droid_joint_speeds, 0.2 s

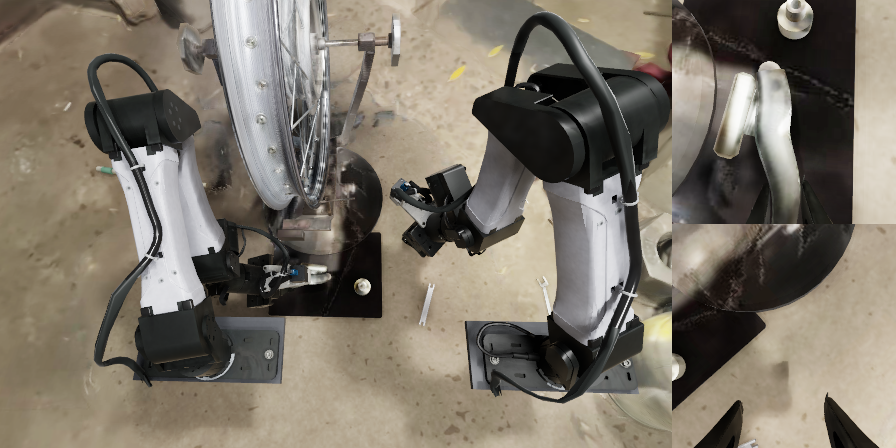R joints 26 132 30 36 -9 -20, 259 -89 106, 29 33 -90, 75 -67 -1, 57. L joints 10 156 22 42 34 97, 151 184 56, 9 -54 -84, -100 -8 -5, 19. Camera -14 27 857, 36 7 -93, 2 -100 -6

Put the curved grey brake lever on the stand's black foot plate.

[0.00, 0.00, 0.00, 0.00, 0.00, 0.00, 0.37, -0.13, 0.37, 0.13, 0.31, -0.01, -0.14, 1.00]
